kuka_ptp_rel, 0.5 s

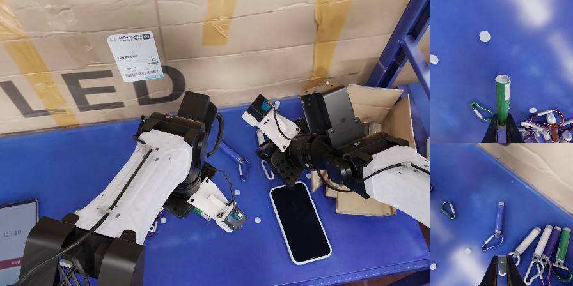R joints 12 91 52 -13 -19 -23, 376 -90 86, 49 44 -75, 67 -75 0, 12. L joints -27 111 81 -58 0 110, 324 62 44, 3 -1 -100, -68 73 -3, 11. Camera 56 65 748, 47 -9 -88, -20 -98 0

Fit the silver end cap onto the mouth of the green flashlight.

R: GRIP(9.3)
L: PTP_REL {A1 -0.03, A2 0.10, A3 0.07, A4 -0.05, A5 0.04, A6 -0.20}
L: GRIP(0.0)
